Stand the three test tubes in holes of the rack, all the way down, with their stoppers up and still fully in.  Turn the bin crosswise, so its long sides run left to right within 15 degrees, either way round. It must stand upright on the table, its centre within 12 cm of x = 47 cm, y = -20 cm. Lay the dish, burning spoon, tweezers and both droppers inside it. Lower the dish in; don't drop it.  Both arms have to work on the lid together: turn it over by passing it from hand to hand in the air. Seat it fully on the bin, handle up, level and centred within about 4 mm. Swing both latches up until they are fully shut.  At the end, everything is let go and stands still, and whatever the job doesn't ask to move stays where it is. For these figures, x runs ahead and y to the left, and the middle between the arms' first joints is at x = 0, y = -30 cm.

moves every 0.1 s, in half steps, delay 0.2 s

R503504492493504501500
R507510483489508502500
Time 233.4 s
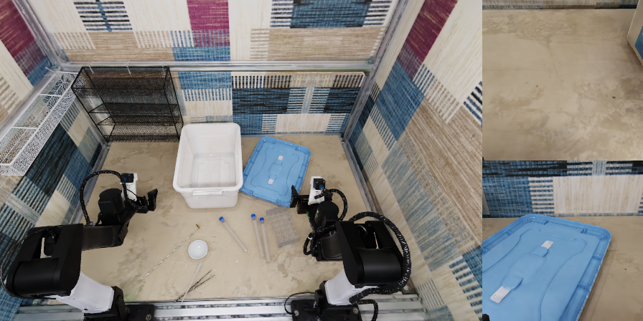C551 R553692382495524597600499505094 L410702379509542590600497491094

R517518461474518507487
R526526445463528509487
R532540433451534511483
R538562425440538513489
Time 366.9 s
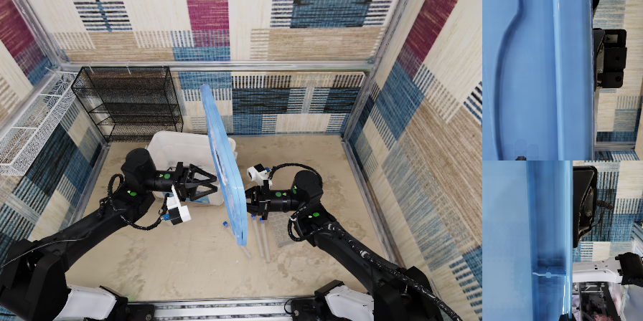C551 R487642336400501491501600501000 L482643345600498491502600503044

L525514510497496503500
L525516510495496504500
L523516512495496504500
L525516510497496503500
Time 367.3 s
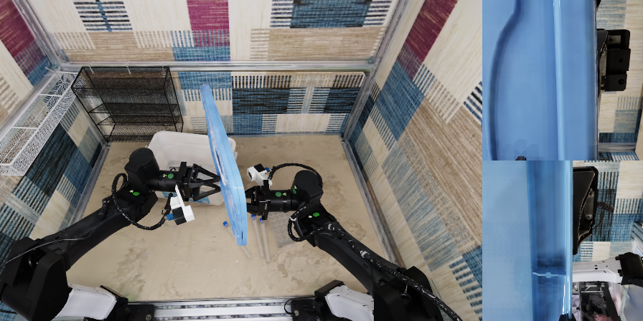C551 R487642336400501491501600501000 L485643345600498492502600503044

L528518510497496503500
L500500500500500500500
L500500500
R497502497
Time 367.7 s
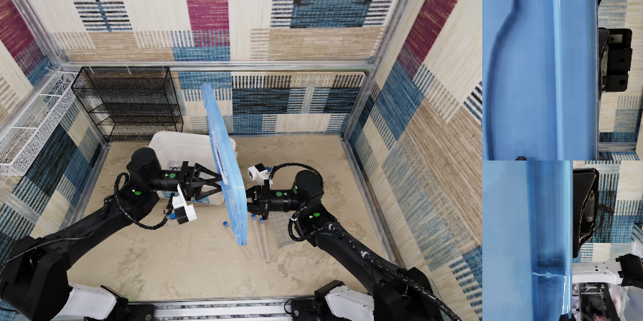C551 R487641336400501492501600501000 L486643345600498492502600503044

R497502497
L503504497500500500494
L503508497500500500494
L503512500500500500489
L503516500498500501492
L503518500498500501491
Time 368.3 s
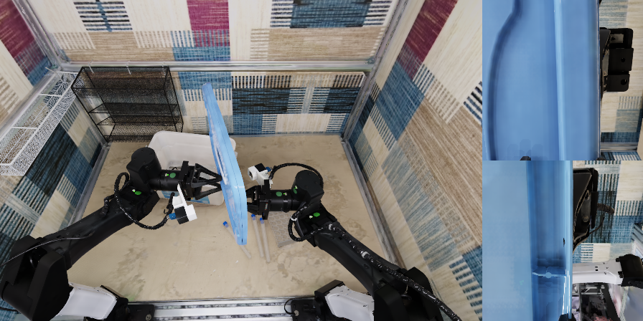C551 R487641336400501492501600501000 L486642345600498492503600503037

R499506498 L503522500498498501494
R499506498 L503520500498498501470
R500508500 L504520502498498501473
R498510501495500497500 L504516502500498500481
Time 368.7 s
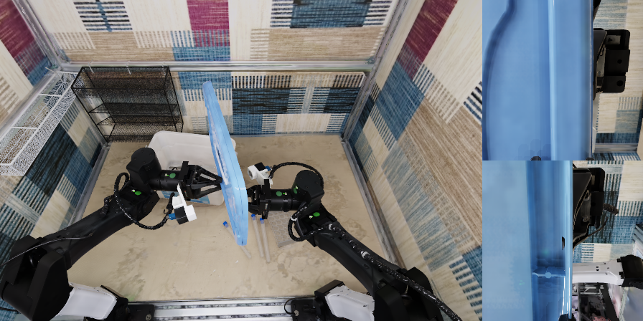C551 R487640336400500491500600503000 L486643345600498492502600503023

R498508501 L503516503500498500481
R498508501 L503516503500498500481
R498508501493500498500 L503514503
R500508500493500498500 L503514503
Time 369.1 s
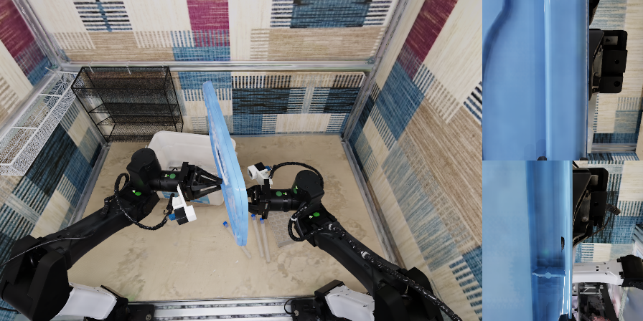C551 R487640336400500491500600503000 L485643345600498492502600503019

R500508500493500498500 L504514502
R500508500 L504514502
R500508500493500498500 L503514503
R498508501493500498500 L503514503
R498508501 L503514503
R500508500 L504514502
R500508500 L504514502
R498508501 L503514503
R498508501 L503514500
R500508500 L504514502
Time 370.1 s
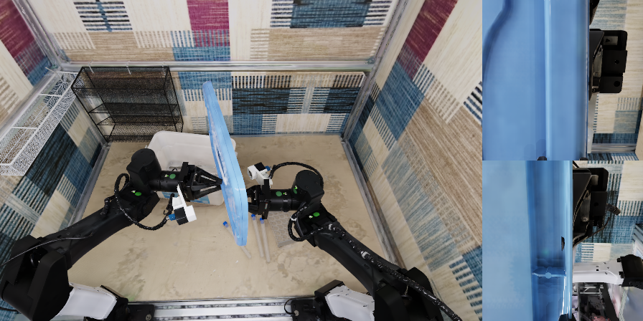C551 R487640336400500491500600503000 L485643345600498492503600503019

R500508500 L504514502
R500508500 L504512502
R500508500 L504512502
R500508500 L504514502
R500508500 L504514502
R498508501 L504514502
R498508501 L504512502
R500506500 L504512502
R500506500 L504512502
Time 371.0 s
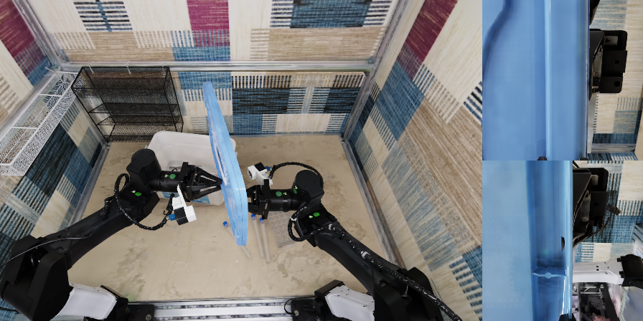C551 R487641336400500491500600503000 L485644345600498492503600502019

R500506500 L504512502
R500506500 L503512503
R500506500 L504512502
R501506502 L504510502
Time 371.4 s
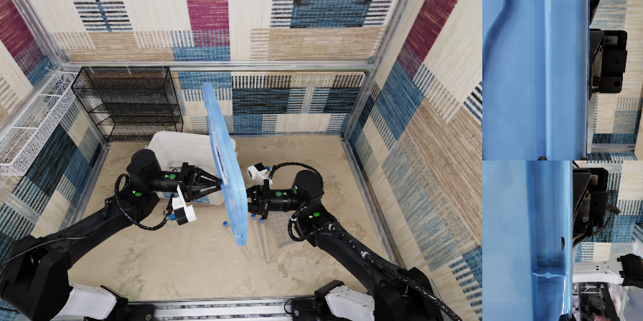C551 R487641336400500491500600502000 L485644345600497492503600502019

R501504502 L503510503
L503508503
L503508503
R500504503499502498516 L503508503
R500504503499502498516 L503508503
R501502502500500500512 L503506503
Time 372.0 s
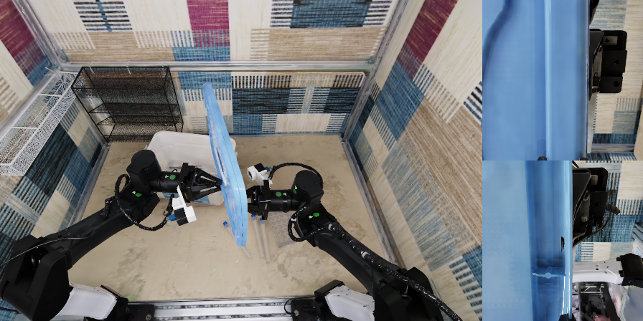C551 R487641336400501491500600501001 L485644345600498492503600502019

L503504503
L503502503
R500498503507502502500 L503502503
R515498508507502502500 L503502503
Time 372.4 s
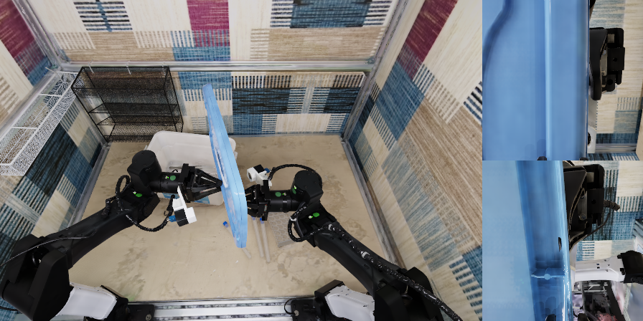C551 R487642336400501491501600498014 L485645345600498491503600504019

R529498512507502502500 L503502503
R557498519508502501500 L503502503
R576500526510502502500
R567510543527508500500
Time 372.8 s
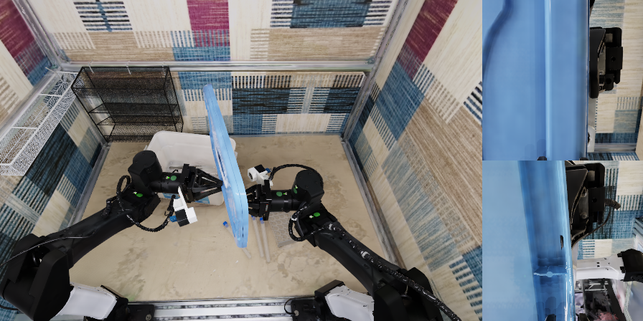C551 R488642336400501490501600497014 L486645345600498492502600504019

R547522554544510499500 L499496498
R520542575570518495500 L499496498
R509554596587526490500 L499496498
R507560608602534486500 L496496514493496504490
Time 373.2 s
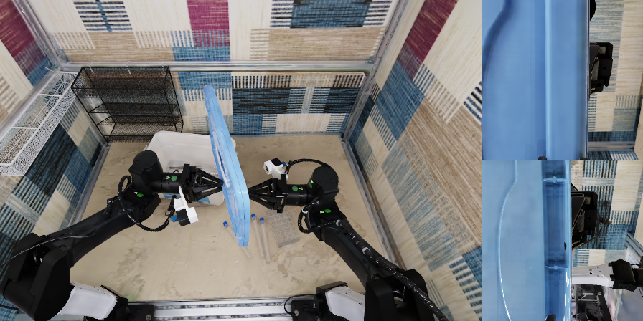C551 R498644343400501496501600507014 L486646345600498492502600504019

R508558618612540482500 L495496528487490506490
R512558620618540474500 L489496557475478511490
R516560622621540469500 L486490581469468516490
R522562619620538461500 L478492596463460519490
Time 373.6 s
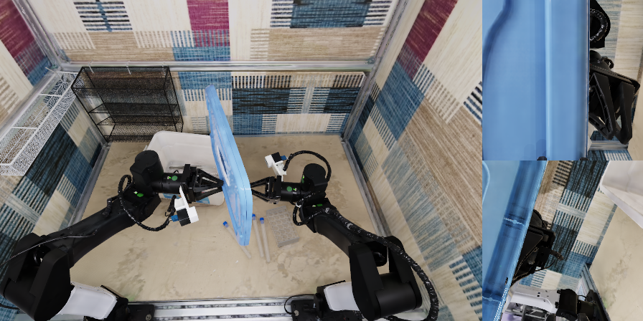C551 R497657356401508508511590541014 L486647346600500494500600499019

R525570616618536456500 L472500599459458523490
R527570607611532451500 L466512588457460524490
R529566597604530449500 L460516582456460525490
R528554581590524454500 L454518572456460525490
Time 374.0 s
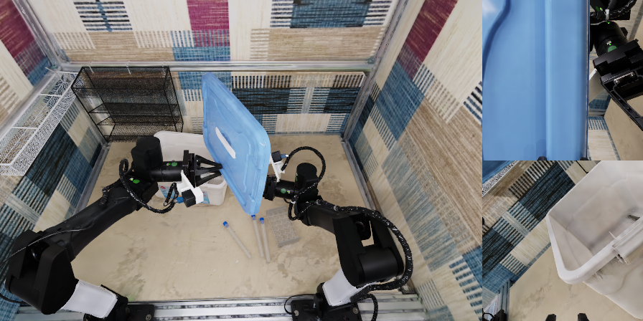C551 R498671370406516529533558574014 L483646360599509512493598483019

R529544573579520457500 L449518563457462527490
R526528560563516466500 L443516553460462527490
R522518553551514474500 L437518544460464527490
R519506540540510481500 L433518532461464529490
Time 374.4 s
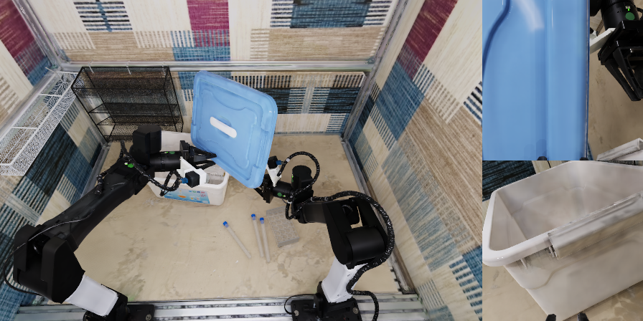C551 R500683378413523543548520585014 L477649371592527528486591461019

R516500534529508488500 L430516524461466529490
R514494528522506492500 L427514513461468529490
R514494525516506494500 L425514505461470529490
R513494524513506497500 L421514492463470530490
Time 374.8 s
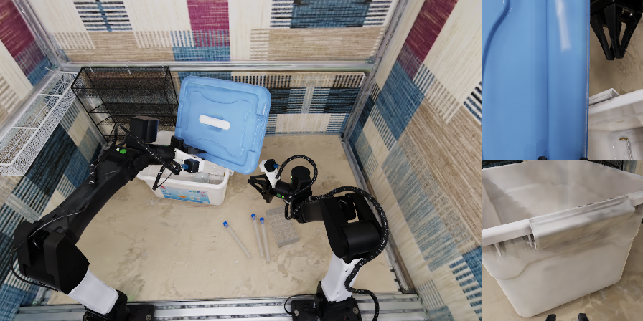C551 R501687381416524548551505586014 L469652376582545537482580443019

R514496522510506496500 L419514483461472531490
R514496522510506496500 L417510472461474531490
R513498521509506498500 L416506467461474531490
R513498521509506498500 L415508457460476530490
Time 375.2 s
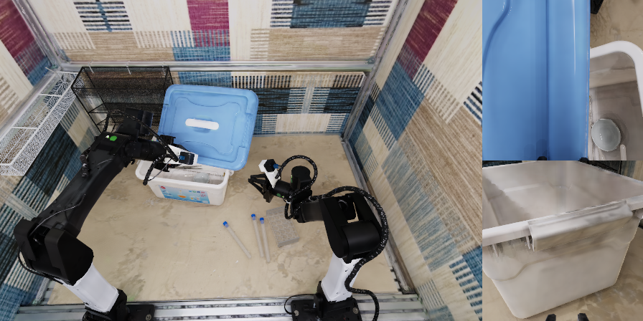C551 R501686381416523549551501586014 L456655376564566538481562424019

R513498521509506498500 L417510450460478530490
R513498521509506498500 L431518454461482526490
R513498521507504496500 L443524459462486520490
R511500519506504498500 L464534473464492513490
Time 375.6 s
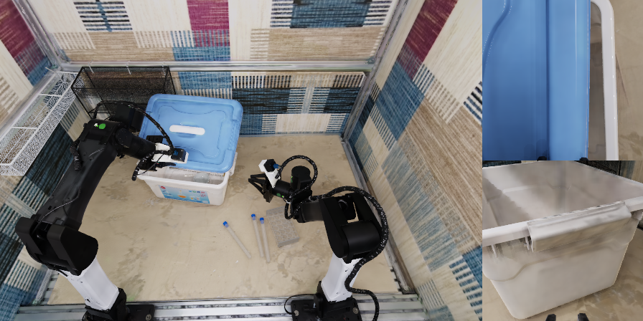C551 R501686382416523550551501586014 L444656372547582532483544412019

R511498519506504498500 L477540486467496508490
R513500518506504498500 L489544494469498504490
R513502518506504498500 L495544497472500501490
R513502518506504498500 L497538500475500498490
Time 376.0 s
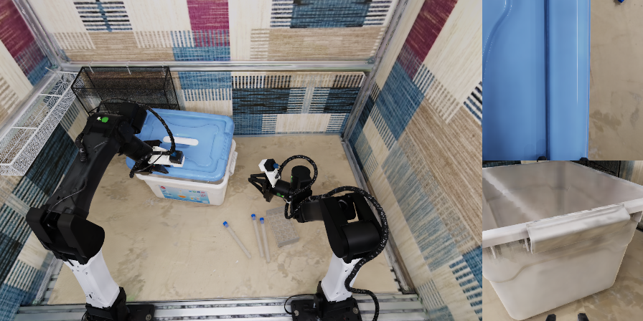C551 R501686382416523550551500586014 L438663369538591518484526405019

R513502518506504498500 L498534501476500497490
R512502516506504498500 L499520498482500497490
R512500516506504498500 L499508496486500496490
R510500515506504498500 L499494490492500494490
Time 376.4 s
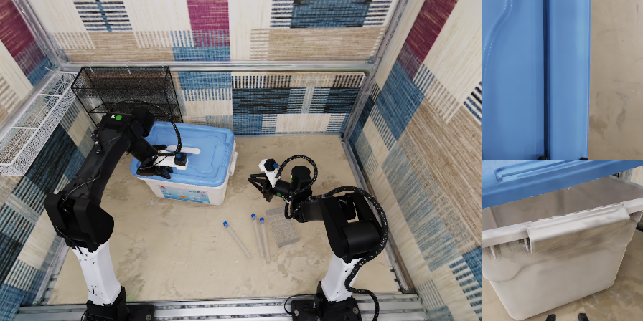C551 R501686382417523550552500586014 L438672371535593506484512402019

R506496513506504498500 L499486490495500494490
R506496513506504498500 L499484490498500494490
R506496513504504499500 L499484490498500494490
R506496513 L499486490498500494490
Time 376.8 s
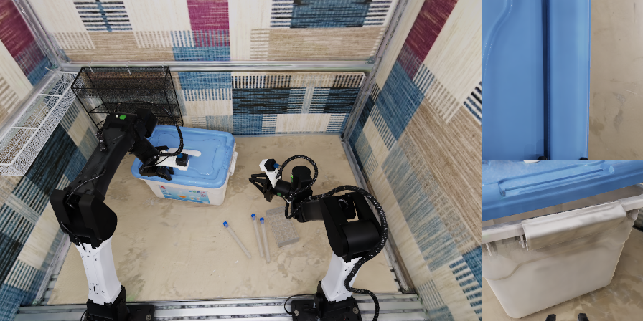C551 R501686382417523551552500585014 L438673371535594503484509402019

R506496513 L499486490498500494490
R506496513 L499486490498500494490
R506496513 L499486490498500494490
R508498512 L499486490498500494490
R506498510 L501486492498500494490
R505500506 L502486493498500494490
R504500505 L506488495500502494490
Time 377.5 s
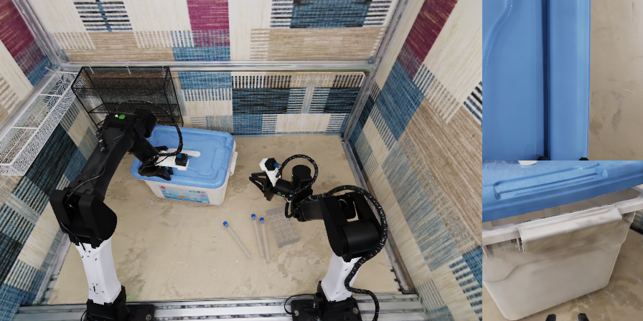C551 R502686383417523551553499585014 L438673370535594502484508402019

R504500505 L507492496500502494490
R503500503 L507494496499502493490
R503500503 L507494496499502493490
R503500503 L507494496499502493490
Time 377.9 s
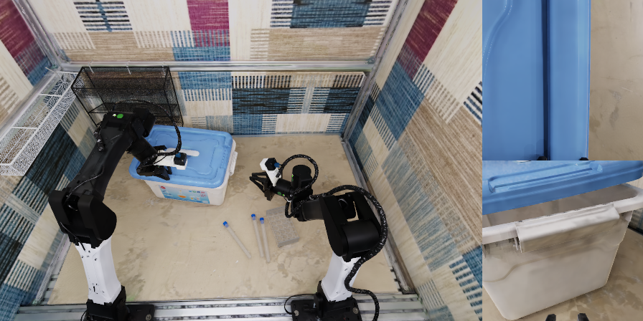C551 R502686384417523552553499585014 L437672370535594502485508401019

R503500503 L509494498500502494490
R503500503 L510494496500502494490
R503500503 L509494498
R503500503 L507496496
L507496496
L506496498
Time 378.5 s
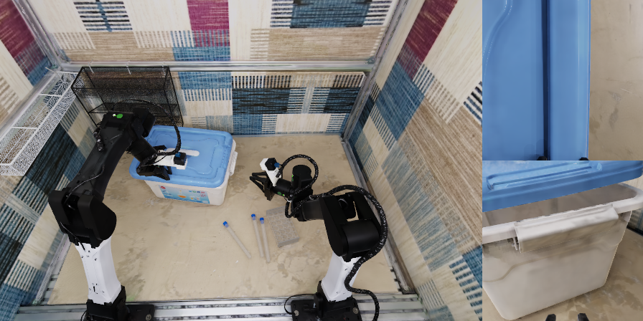C551 R502686384418523552553498585014 L437672370535594502485508401019

L507496496
L507496496
L506496498
L506498498497502497490
L507500499496500498490
L507504499
L507514499493498498490
L507526499492498499490
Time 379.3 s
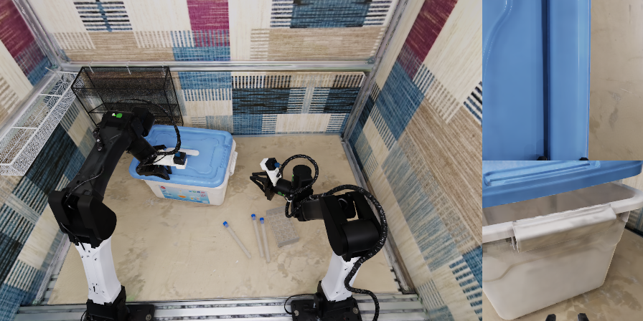C551 R502686384418522552553498585014 L437672370535593502485508401019

L507534499492498499490
L507542499493500498490
L508544501
L513530502
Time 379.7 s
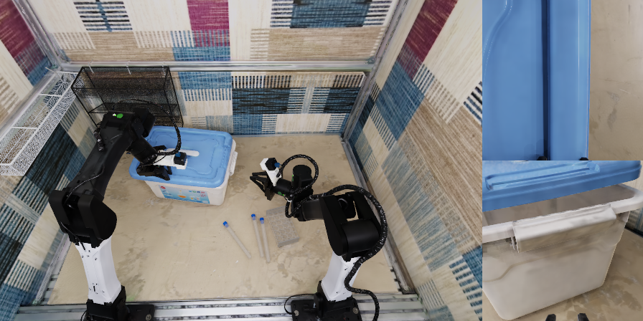C551 R502686384418522552553498585014 L437673370535594501486506401019

L514516504500500500490
L513514497
L512514495
L513514494
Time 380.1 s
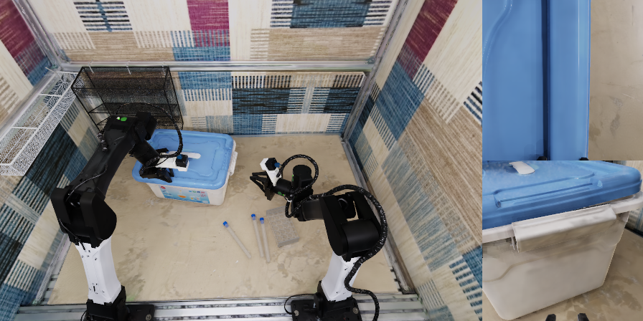C551 R502686384418522552553498585014 L438676370537593500486506401020

L515514492
L515514492497500505490
L515514490497502505490
L513514491497502505490
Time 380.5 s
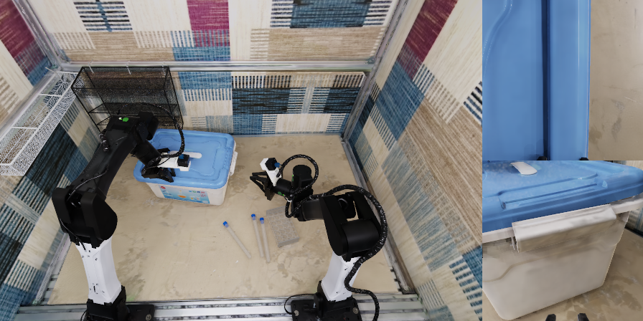C551 R502686384418522552553498585014 L439677371537593501487506401020

L510514494497502505490
L507512496497500505490
L507512499494500505490
L508512503494502505490
